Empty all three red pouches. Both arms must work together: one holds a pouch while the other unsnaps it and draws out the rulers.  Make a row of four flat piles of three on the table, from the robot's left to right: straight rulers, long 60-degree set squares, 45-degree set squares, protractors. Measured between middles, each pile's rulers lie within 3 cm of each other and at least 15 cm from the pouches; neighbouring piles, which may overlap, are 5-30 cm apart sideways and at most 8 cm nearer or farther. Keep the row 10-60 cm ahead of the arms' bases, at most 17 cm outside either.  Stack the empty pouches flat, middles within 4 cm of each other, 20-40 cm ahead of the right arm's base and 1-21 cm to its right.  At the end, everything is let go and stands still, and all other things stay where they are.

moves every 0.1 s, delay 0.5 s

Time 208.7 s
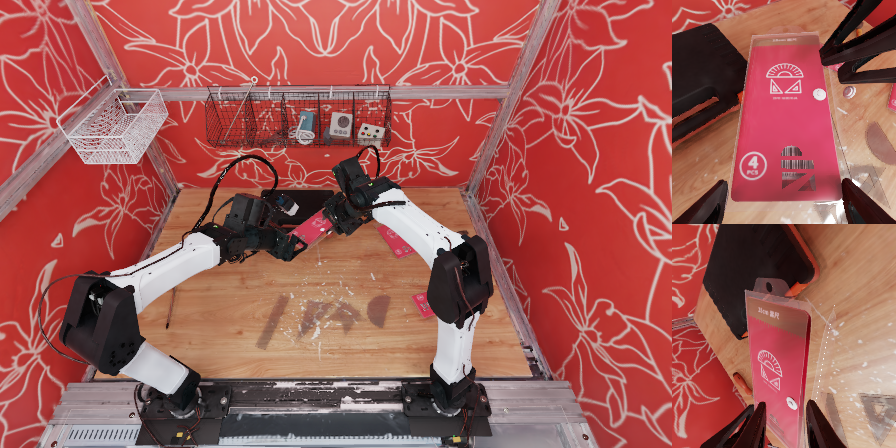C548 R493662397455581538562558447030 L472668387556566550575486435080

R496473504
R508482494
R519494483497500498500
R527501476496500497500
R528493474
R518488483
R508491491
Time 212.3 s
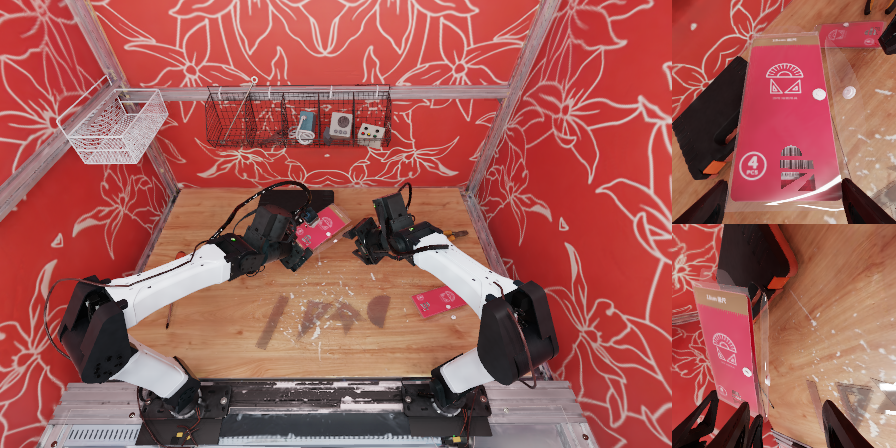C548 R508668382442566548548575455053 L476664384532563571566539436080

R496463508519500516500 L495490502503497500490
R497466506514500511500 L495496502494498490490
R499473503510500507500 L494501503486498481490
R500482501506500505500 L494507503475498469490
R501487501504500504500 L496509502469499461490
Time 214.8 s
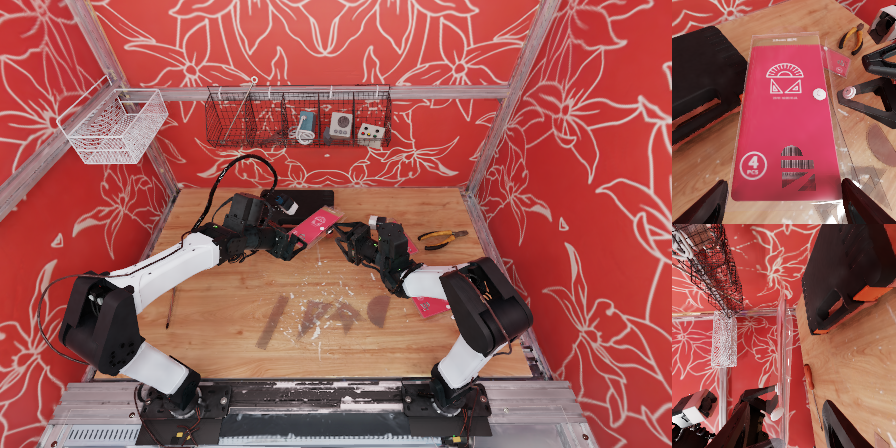C548 R499667393425516564512599489053 L472668387556566551575486436080

hold
R501507499
R502514498
R506524495
R509533491500499500500
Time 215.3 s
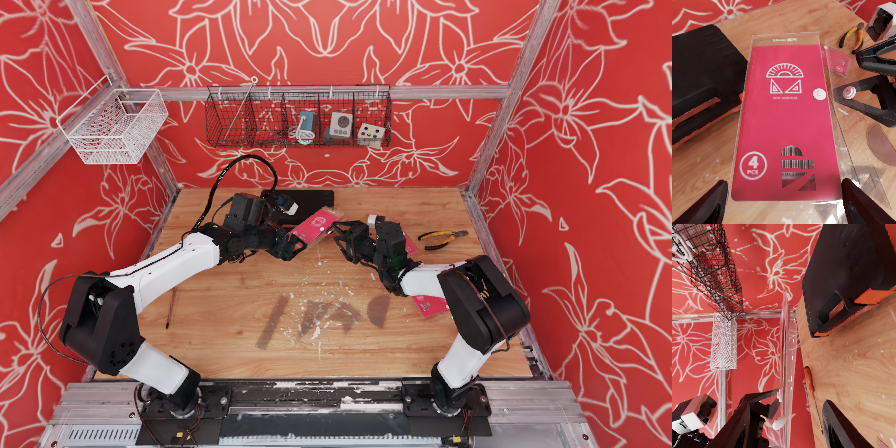C548 R498667394425516565512599489053 L472668387556566551575486436080

R511527489
R511515490
R514495486500499499495
R517485480497499496495 L500498501
R509474476490499488494 L500498501
R498467475483499481494 L500498501
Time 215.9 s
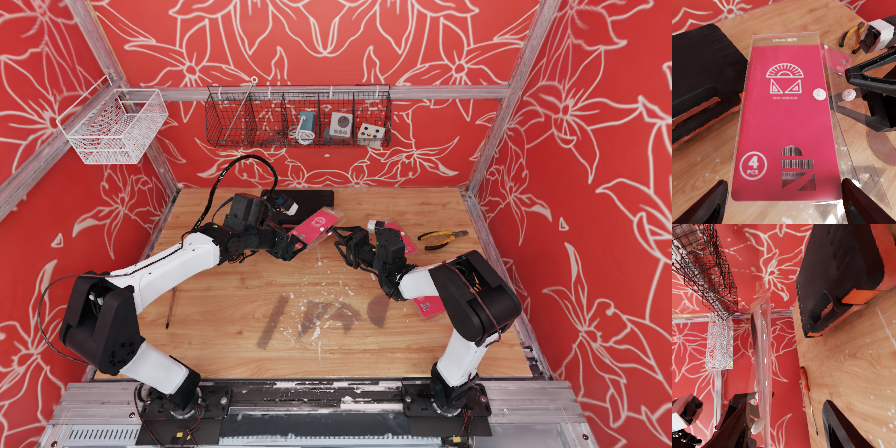C548 R498674393426516565512599489053 L472668387556566551575486436080

R486477482481499481494 L500498501
R479496484480500481494
R484529491481501484494
R489541498484502486494
R495537504489503490494
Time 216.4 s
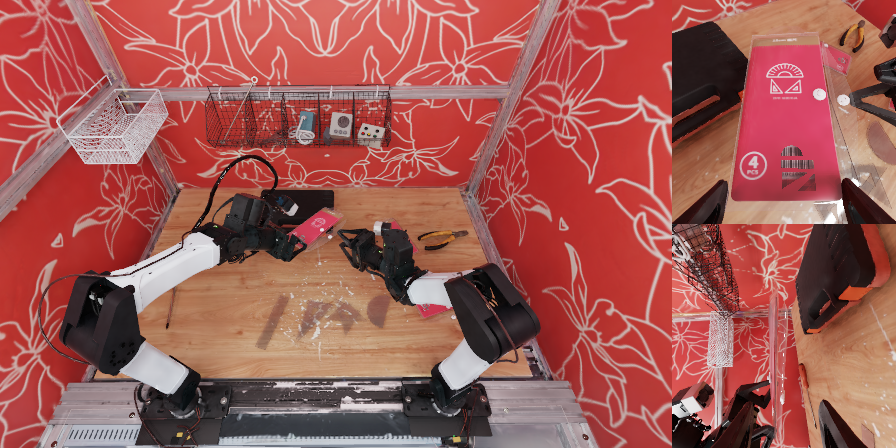C548 R502666389426519565515598489047 L472669387555566550575486436080

R497523505493502494494
R500508503497502497494
R501501501499501499494
R502501499499501499494
R501503498498500499494
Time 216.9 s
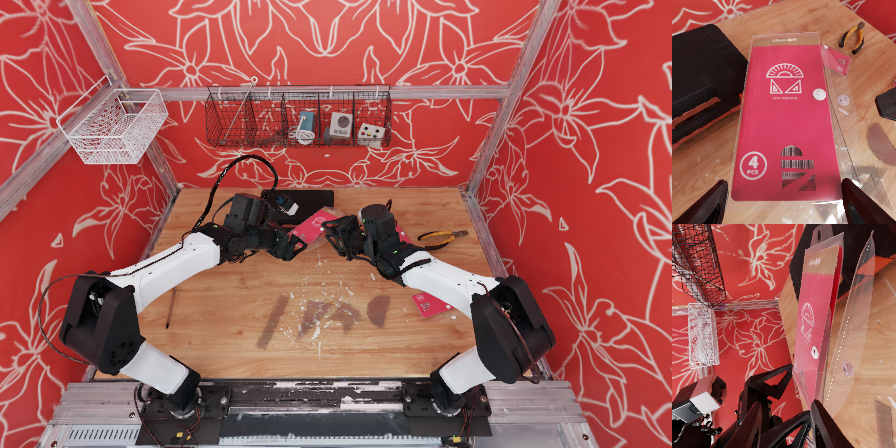C548 R492659387428537559529593477036 L472668387556566551575486436080

R501503498498500499494
R501503498498500499494
R501502498498500499494
R501501498499500499495
hold
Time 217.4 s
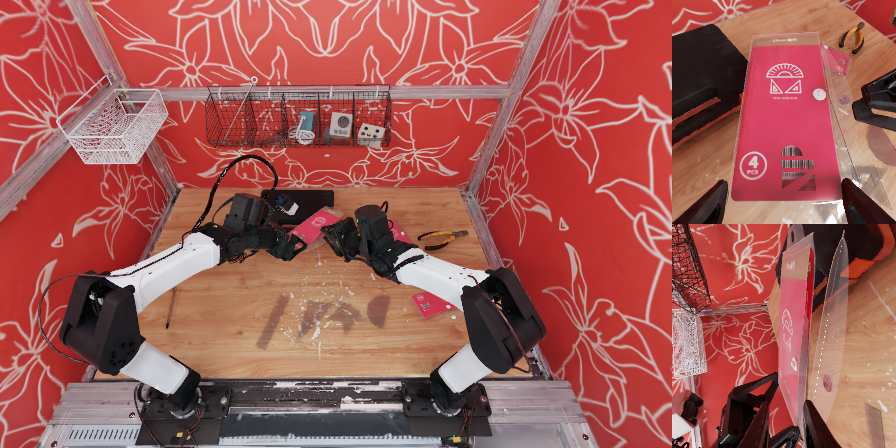C548 R491662388431540560531591474025 L472668387556566551575486436080

hold
hold
R501498500
R500498500
R500498500
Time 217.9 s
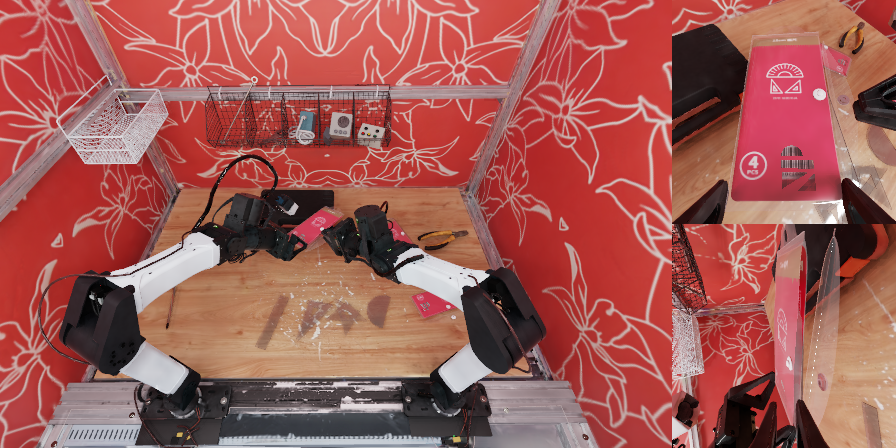C548 R491663388431542559532591473015 L472668387556566551575486436080

R500498500
R500498500
R500498500
R500498501
R500499502
R500501502
R500504502
R501508501
R501512501
R501514501
R501516500
R498514501
R496515501
R493516499
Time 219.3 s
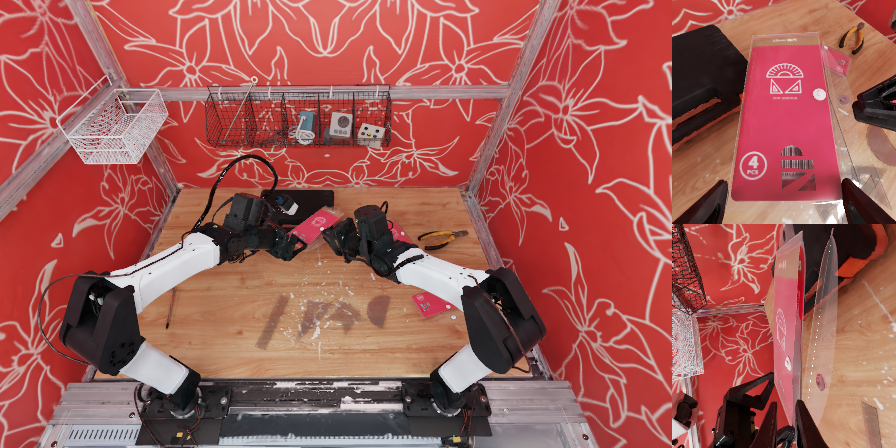C548 R491663388431542559532591473015 L472668387556566551575486436080

R492515498498499499500
R491513496498497499500
R490512495497496500500
R489511493497494500500
R487510491497493500500
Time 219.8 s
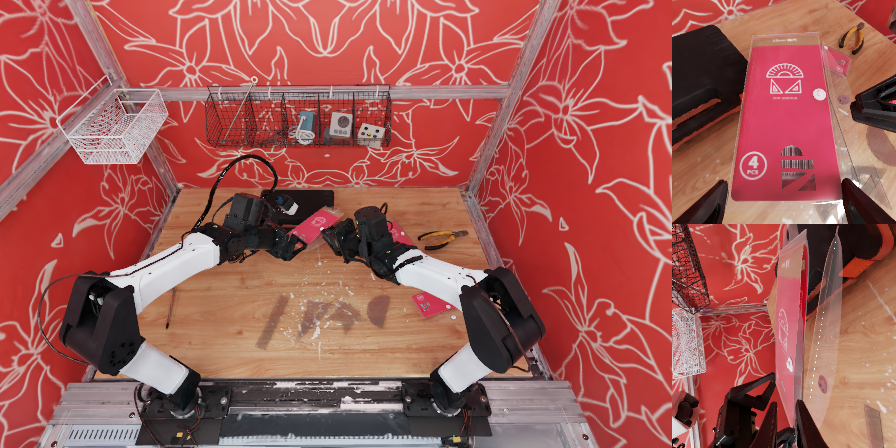C548 R490664388431540560531591474015 L472668387556566551575486436080

R487509491498493500500
R488509492498493500500
R491509494499495501500
R494508497499496501500
R496508498503497505495
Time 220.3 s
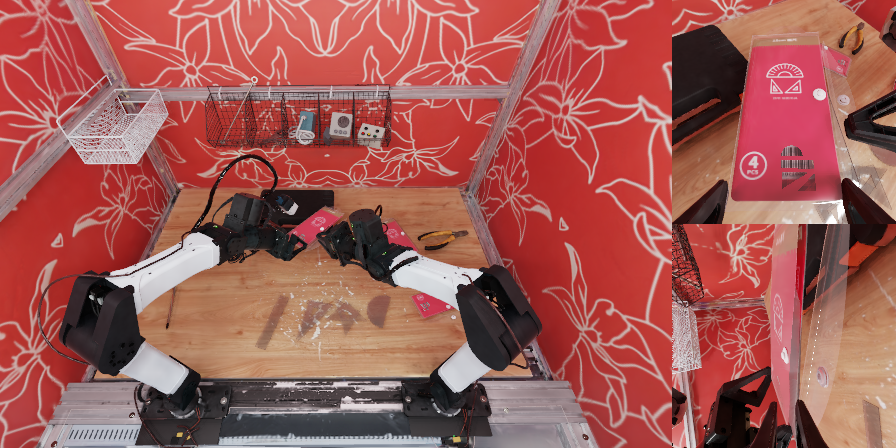C548 R487665385429541557533591475015 L472668387556566551575486436080

R497510498505498508495
R498512498507498512500
R498509499508498515500
R498507499508498515500
R498506499507498514500
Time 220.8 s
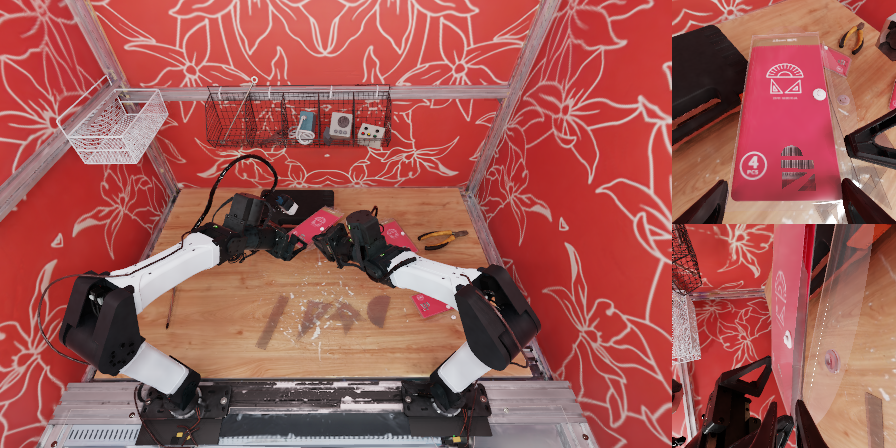C548 R485665384426540554532592476013 L472668387556566551575486436080

R499506498505498510500
R500506498502498507500 L502499500
R500507498500498504500
R501508498
R501511498
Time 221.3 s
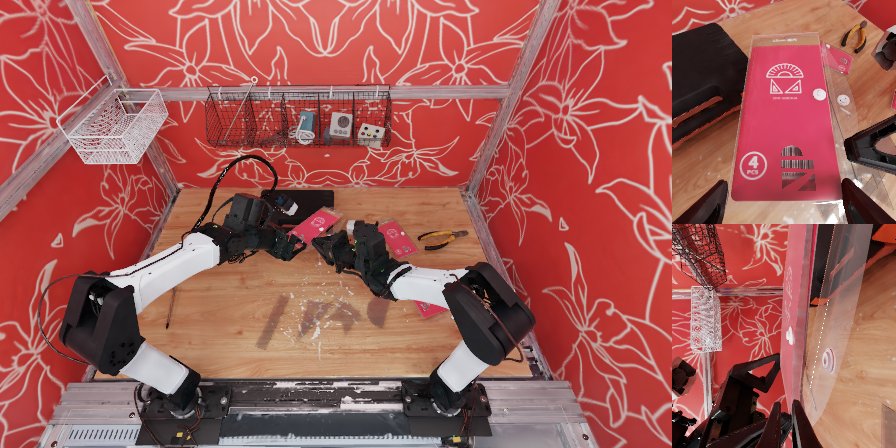C548 R484666383421523557519597487010 L471668387555566551576487436080

R501513498
R502512499
R502508500
R502508500
R501508500
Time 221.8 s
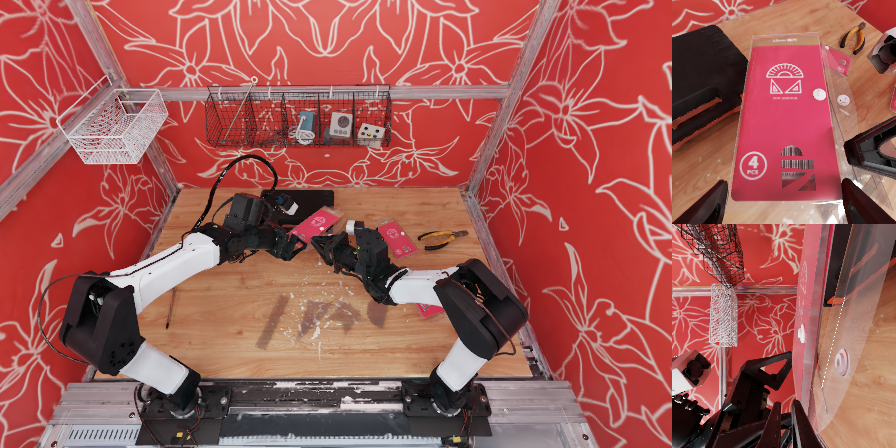C548 R484665383419514557512599492010 L472668387555566551575486436080

R501508500
R501508500498501498500
R501507500
R501507500
R501507500
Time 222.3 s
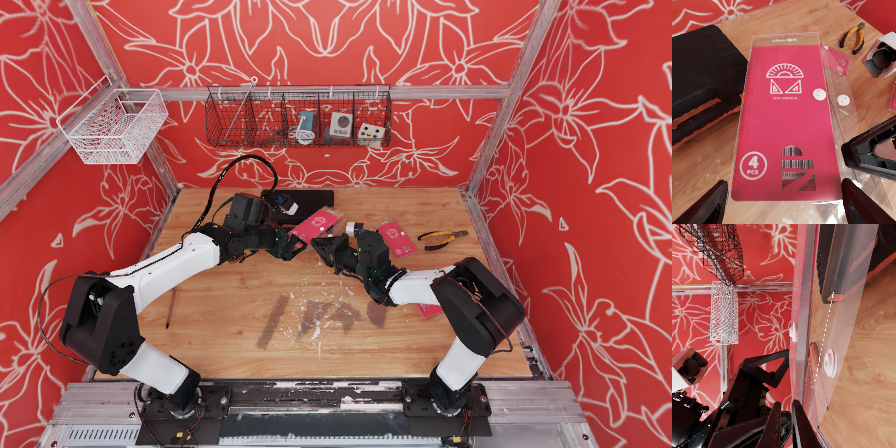C548 R484666383418513556510599492010 L472668387556566551575486436080

R501506500
R501506500
R501506500
R501506500
R501506500
R501505500
R501505500
R501505500
R500505500
R500504500
R500504500
R501503500 L501498501
R501503500 L501498501
R501503500 L500498501
R500502500 L500498501
L501497501
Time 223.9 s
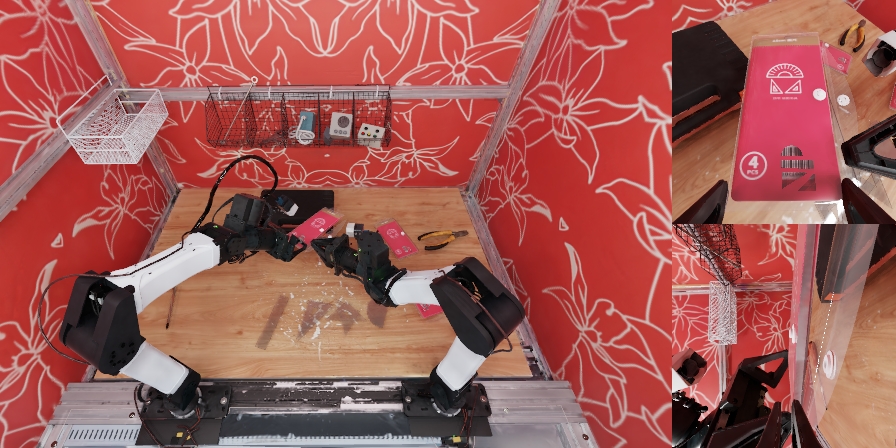C548 R484667383418514556511599491009 L471669387555567550575486436080

L501497501
L501497501
R501501501500500499495 L500497501
R501501501500500500495 L500497501
R500500500 L501498501
R499497500 L501498500
R499498500 L501498500
R499498500 L500498501
R499498500 L500498501
R499497499 L501497501
R499498499 L501498500
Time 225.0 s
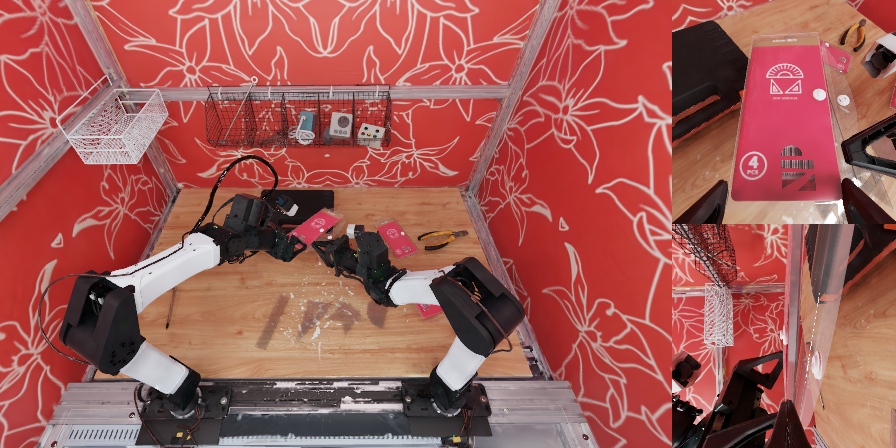C548 R484668383419516556512599489000 L471669387555567550575486436080

R500498499 L501498500
R500498499 L501498500
R499498499 L501498500
R499498499
R499498499
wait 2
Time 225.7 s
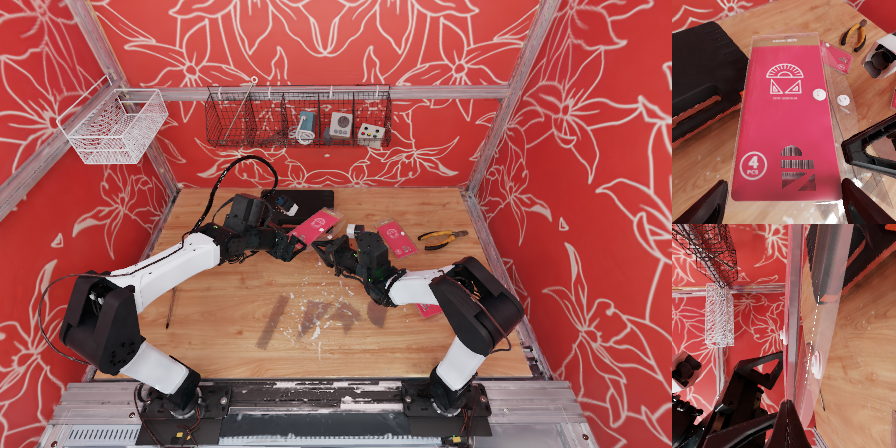C548 R484668383419515556512599490000 L471669387555567550575486436080

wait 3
R502498498
R504497497
R506497495499499500500
R508497494499500499500
R506497495496499495514
R504497497493499491514 L498500501
R501498499490499486509 L498500502
R500498500488499484500 L497501501
R500499499489499485500 L498501500
R502501498491500487500 L498501499
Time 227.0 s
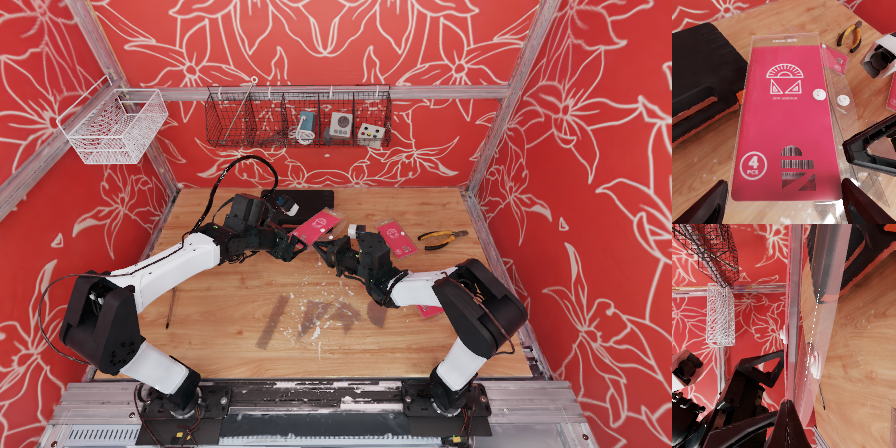C548 R485667382419515556512599490002 L472669387557566550574485435080

R503502498494500491500 L499501499
R504503498497501494500 L498502499
R504503497498501496500 L498501499
R503501498 L498501499
R503501499
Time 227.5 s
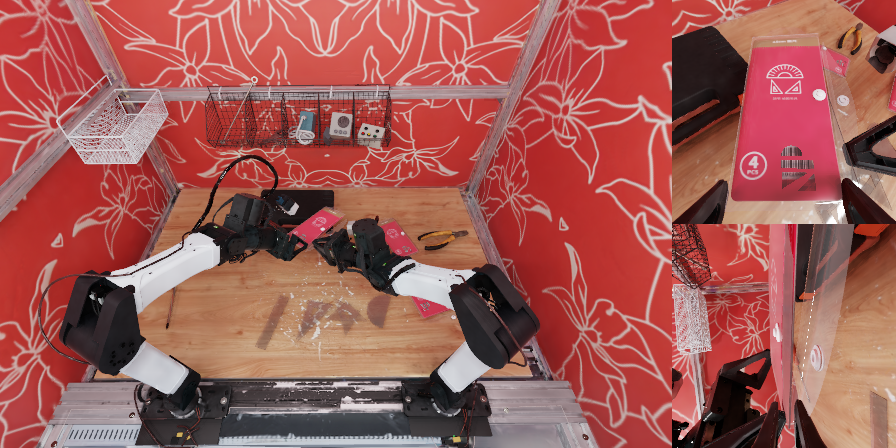C548 R485667382422536552528593477013 L472668387556565551575486435080

R504500500
R504499500
R504499500
R503499501 L499499502
R502499501 L498499502
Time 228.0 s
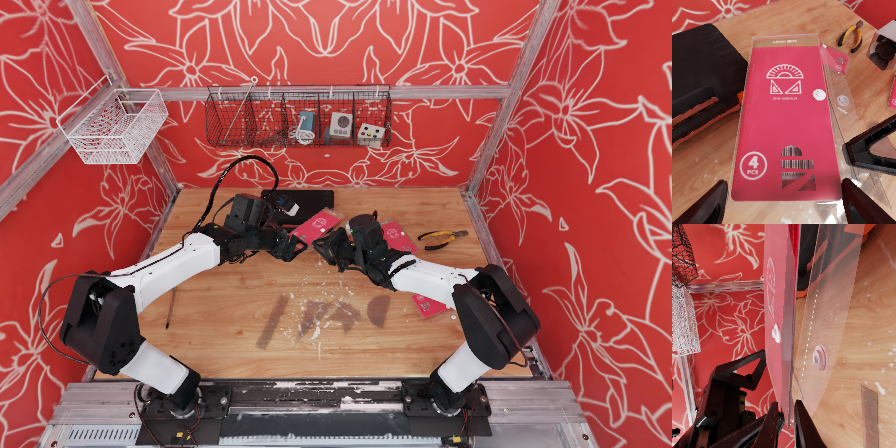C548 R485668382423540550531592476013 L472669387556566550575486435080

L498499502
L499499502
L498499502
L499499502
L499499502
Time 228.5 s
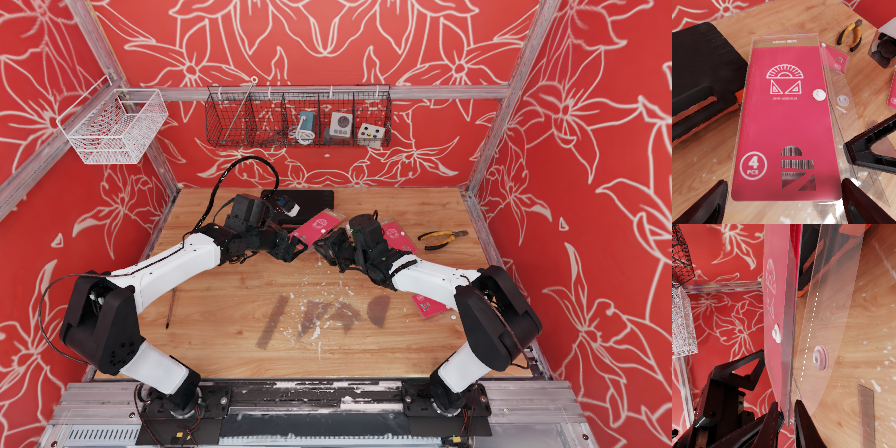C548 R485668381424541550533591475013 L472669386556566550574486435080

R499500501 L499499502
R498500502 L499499501
R496500503
R494501505
R494501505
R494502505
R495502503502499503500
R495502502503499506500 L502499499
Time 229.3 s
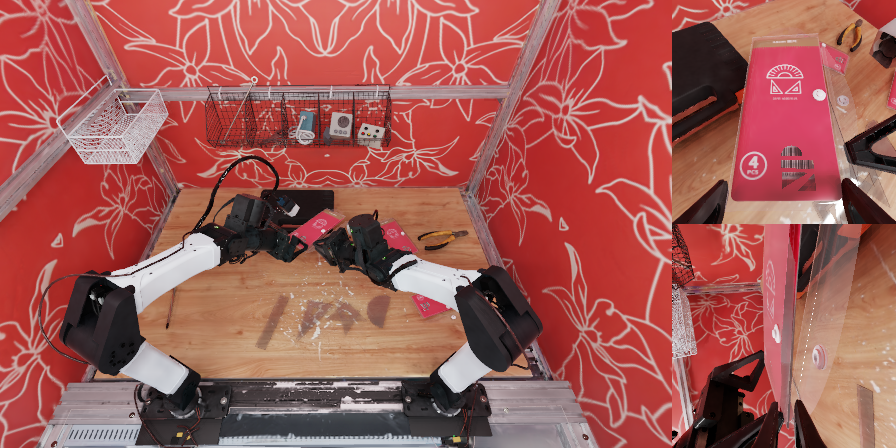C548 R486668381425542551533591475013 L472669386556566550575486435080

R496503502506499510495 L502499499
R496503501508499513495 L502500499
R496502501509499516500 L503500498
R495500500510498517500 L503499498
R495500500508498516500 L503499498
